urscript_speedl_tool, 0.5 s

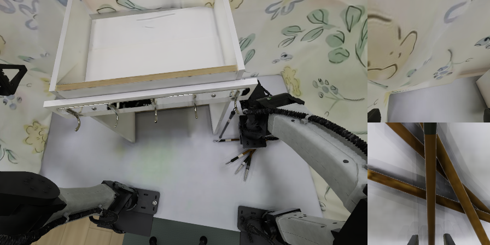R 174 581 140, 6 100 0, 2 0 -100, 23. L -460 307 257, 11 55 83, 99 0 -14, 94. Camera 614, -7 94 33, 100 7 0

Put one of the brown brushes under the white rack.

speedl(in_tool([0.002, 0.000, -0.002, 0.01, 0.00, -0.01]), a=5) # right
rq_move(255) # right
speedl(in_tool([0.000, 0.000, 0.000, 0.00, 0.00, 0.00]), a=5) # left
rq_move(0) # left
